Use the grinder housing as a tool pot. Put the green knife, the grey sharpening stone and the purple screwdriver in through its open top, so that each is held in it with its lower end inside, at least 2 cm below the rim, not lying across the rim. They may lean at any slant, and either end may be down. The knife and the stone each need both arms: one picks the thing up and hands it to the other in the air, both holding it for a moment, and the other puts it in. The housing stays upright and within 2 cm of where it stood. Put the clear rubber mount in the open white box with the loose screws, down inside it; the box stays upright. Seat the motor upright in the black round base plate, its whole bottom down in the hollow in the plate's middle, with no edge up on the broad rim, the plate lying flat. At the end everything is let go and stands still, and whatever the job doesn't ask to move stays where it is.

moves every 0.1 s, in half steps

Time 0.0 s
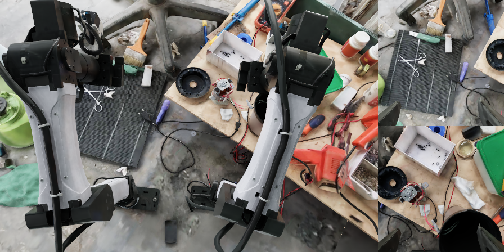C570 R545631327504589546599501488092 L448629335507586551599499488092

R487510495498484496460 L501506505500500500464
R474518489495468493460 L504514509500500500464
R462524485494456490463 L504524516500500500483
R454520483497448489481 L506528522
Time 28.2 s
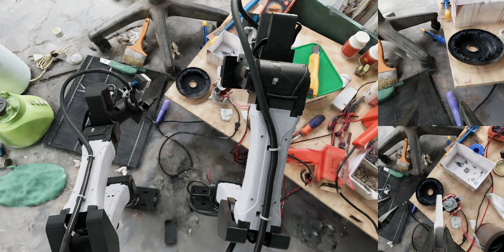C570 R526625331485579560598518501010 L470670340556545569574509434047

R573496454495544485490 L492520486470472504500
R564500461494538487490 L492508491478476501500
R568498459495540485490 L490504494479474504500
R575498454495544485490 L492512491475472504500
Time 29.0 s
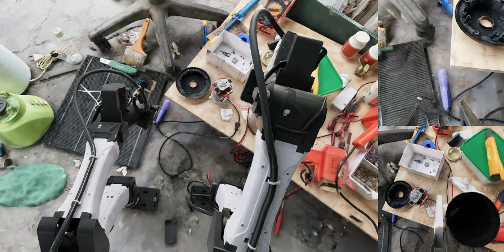C570 R543623319516580558593507465010 L471679335540568561586495448047

R564516461488534489490 L492520498475472504500
R566530462483534490490 L495526497468468503500
R556558472467526497490 L499532497463466504500
R536580486454518503490 L497534501463462504500
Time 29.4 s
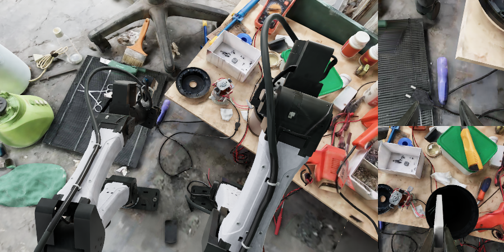C570 R550626314525583549588501452010 L471686333532580550591489460047

R524590502449512508490 L498532503465462505500
R522588510450510506490 L499528506467466504500
R518576508459508504490 L499520506475470504500
R515558502468508500490 L499512506482474503500
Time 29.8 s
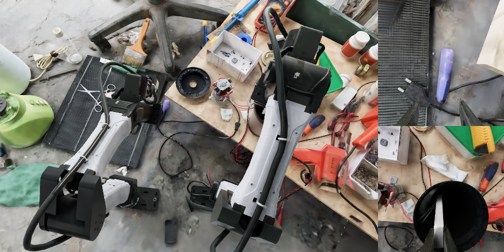C570 R553638317522593529586496450010 L472691333524589539595486474047

R513548498473506498490 L500508504486478504500
R511546497476506498490 L500506504487482502500
R509542496476504498490 L500504504489486503500
R509536496479504497490 L500502504492488502500
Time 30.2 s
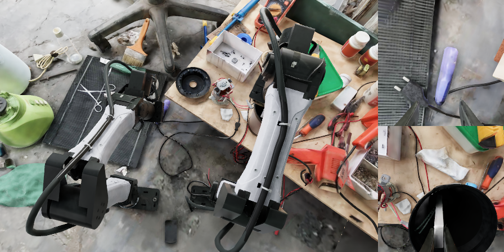C570 R553643318522595520586491449010 L472694333520592533597485482047

R511534497480504498490 L501500503494490503500
R510534494480504498490 L501502503494490503500
R510534494480504498490 L501502503494490503500
R508532493480502498490 L501502503494490503500
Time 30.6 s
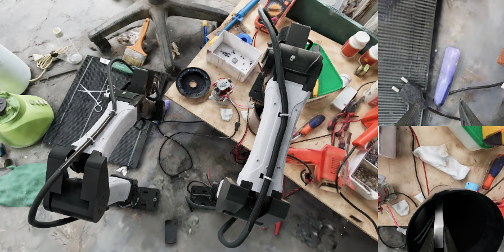C570 R553646319521596516585489449010 L472695334519593530598485486047

R508528493483502497490 L499498502495492501500
R508522491486502496490 L499496502497494501500
R508518491488502497490 L499494502
R508516491488502497490 L499494502
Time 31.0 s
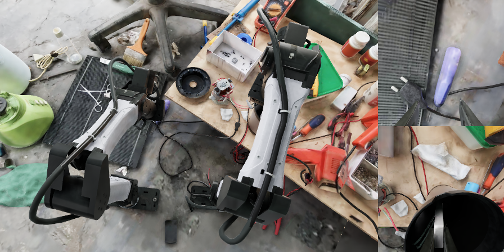C570 R553647319521597514585489449010 L472695334518594529598485487047

R508516491488502497490 L499494502
R508516491488502497490 L499496502
R507514492492502498490
R504508493495502497490
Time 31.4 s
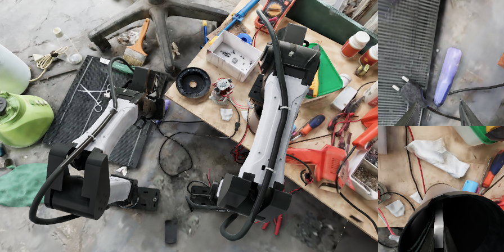C570 R554649318522597510585486449010 L472695334518594529598485489047

R502504497
R502502497
R502502497
R502502497
R502502497
R502502497
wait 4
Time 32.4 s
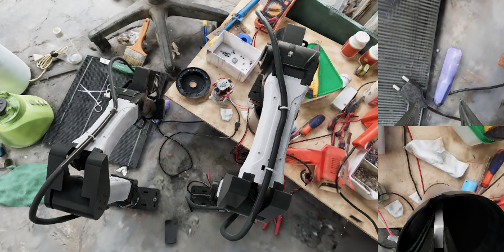C570 R554649318523597509585485449010 L472695334517594529598485489047

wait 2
R500502500499498502514 L500500500500500500492
R500502500499498502512 L500500500500500500492
R499500502499498502509 L500500500500500500494
R498494508
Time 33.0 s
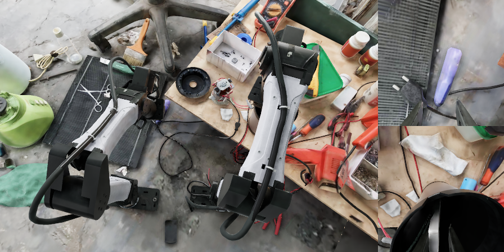C570 R554650317523597507584483449021 L472695334517594529598485489038

R498492508
R498492508
R498492508
R496466507518498497500 L505506503
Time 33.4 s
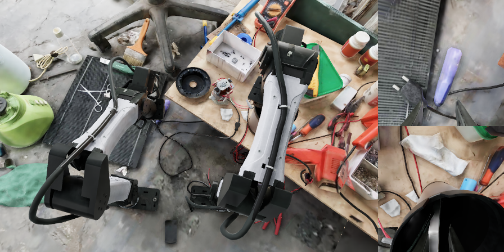C570 R555650317523597507585483449021 L472695334517594529598485489037

R496440507530498492500 L509514508
R496444502529498494500 L509514508
R501440494533498496500 L511516513
R503446490533496498500 L512518516
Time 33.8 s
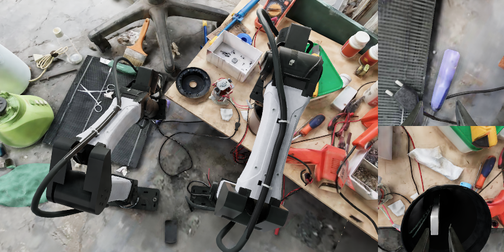C570 R555643317526595519584487448021 L474697335517594528598486488037

R507448488532496500500 L513522514
R502458492525496501500 L508514509
R500464496522494501500 L502518504
R501468498520494502500 L500522504
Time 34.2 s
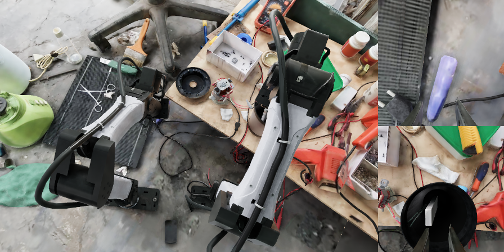C570 R556638315527592528585492448021 L476699336517594529598485488037

R500468496520496502500 L498528499
R498466496521496500500 L496534491
R498468496521496500500 L495536485
R499468497521496500500 L495536485
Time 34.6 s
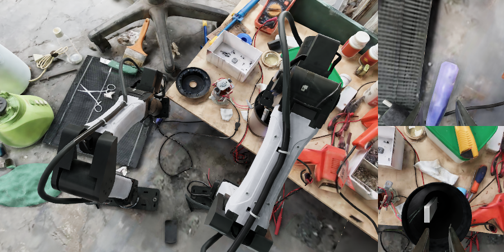C570 R557635314526590534585495448021 L476701338518594531598485488037

R499468497519496499500 L495536485
R497472501519496499500 L495532485
R495478501514496499500 L493528480495496501500
R495482501512498500500 L494522483
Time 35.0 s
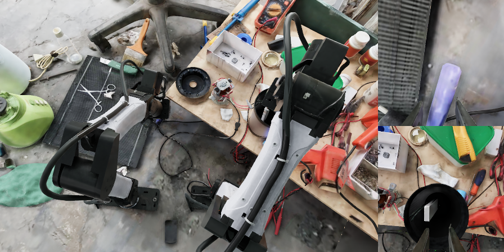C570 R558633313525588539586498449021 L476703338518593531598485489037

R496486500509498501500 L494520483
R497486501509500501500 L493520484
R497486501507500500500 L496520484
R497488501507500500500 L496514486
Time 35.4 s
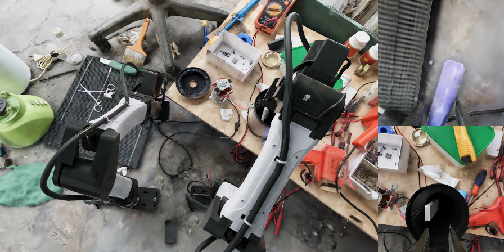C570 R557632313525588541586499449021 L476705337517594530598485490037

R497492501 L498508492
R500496500 L496506495
L496506495
L496504495
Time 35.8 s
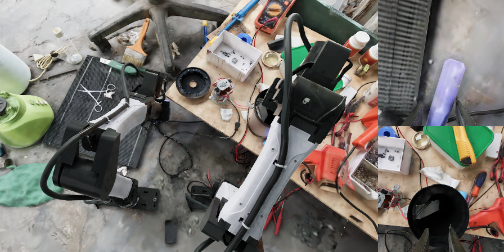C570 R557631313525587543586500449021 L476705337517594530598485490037

L498504496
L498504496
L497502498
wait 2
R500500500500500500528 L498502499499500502492
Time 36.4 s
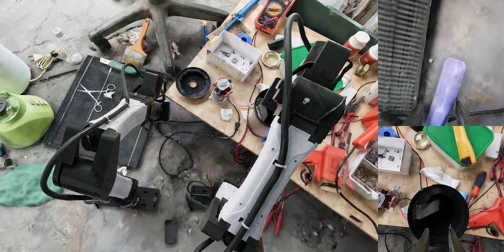C570 R557631313525587543586500449029 L476706336517594530598485490035

R500500500500500500528 L498502499499500502492
R500500500500500500513 L496500500499500502484
L495500501501500503484
L497500501501500503484
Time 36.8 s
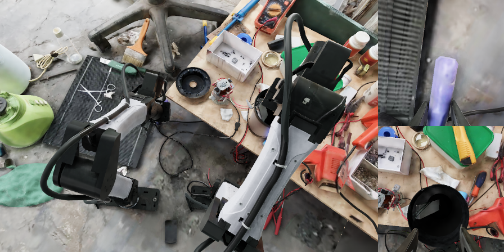C570 R557631313525587543586500449048 L476706336518594530598485489027

L497500501500498500484
L497500501500498500492
L498500499500498500492
R480496511500488504500 L494476503516496500492
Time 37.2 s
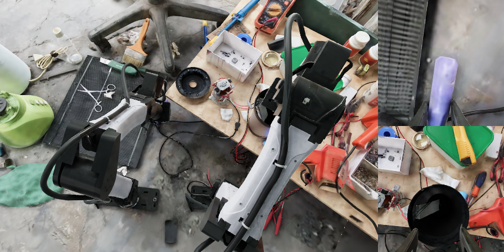C570 R557631314525587543586501449048 L476706336518594530598485489026

R459490523502476508500 L489452507533494498490
R439490534502468513500 L477442516546492497490
R424494539502462517500 L474432533555494493485
R422496543502460517500 L472432540556494491492
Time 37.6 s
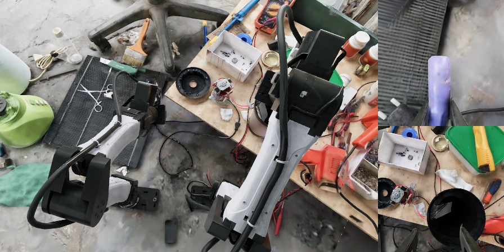C570 R549628319514586549592506462048 L472700338516585551599486491024

R421498544502460517500 L469434538554496494492
R420502546501460519500 L476432537550510497492
R422506547501462519500 L481428537547524499490
R422506547501462519500 L493424540544538500490
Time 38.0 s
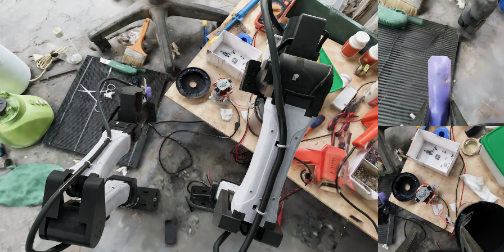C570 R538628326497586551597514481048 L464693343515570570599487491024

R423504550503460518500 L507420539544550500490
R423502550503460518500 L520416537546556501490
R421504549503458518500 L527412534547560502490
R421504549503458518500 L535408532547562502490
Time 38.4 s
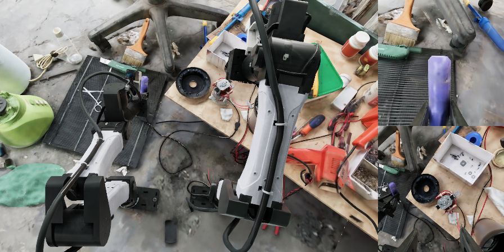C570 R528628335480584551597523500049 L462685349528557577596491472024

R421502549503458518500 L539404532549562503490
R419502548504458516500 L547400534549562503490
R419502548504458516500 L551390536554562503490
R418502545503458518500 L554386534556560503490
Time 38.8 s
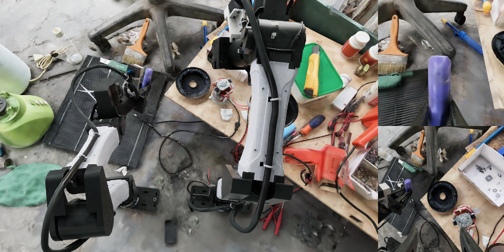C570 R517628343464581547593530520049 L466678353546544577587498450024

R420502546503458518500 L555388529556560503490
R418504545503458518500 L557392526554558503490
R417504544505458519500 L554392522554558503490
R421512537503460518500 L552394518552556502490
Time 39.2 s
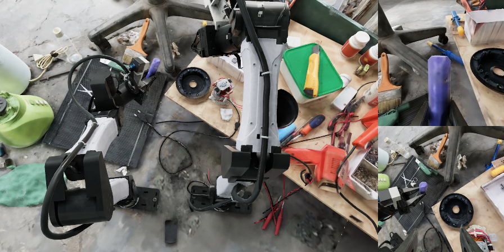C570 R507629352450576541585536537049 L472668358562530572573509433024

R428516528504462516500 L545402514549550503490
R438516519504468514500 L539410509545544503490
R455510511503476511500 L530426504536534502490
R462512506501480510500 L524430502533530503490
